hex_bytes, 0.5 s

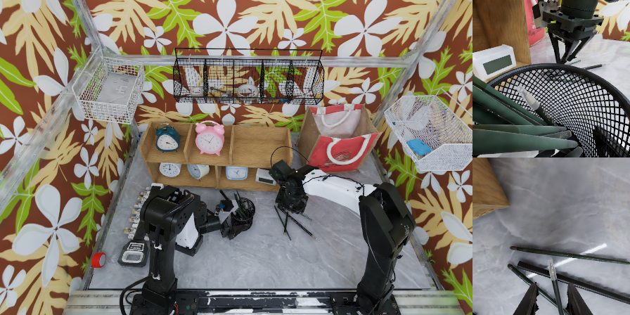R 206 829 440, 7 99 15, 91 0 -41, 30. L 30 825 406, 92 19 35, 35 -1 -94, 83. Camera 872, 1 77 64, 100 -1 0

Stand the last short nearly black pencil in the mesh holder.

7EC7FB8A1800800800ACD8008008008008008002C6
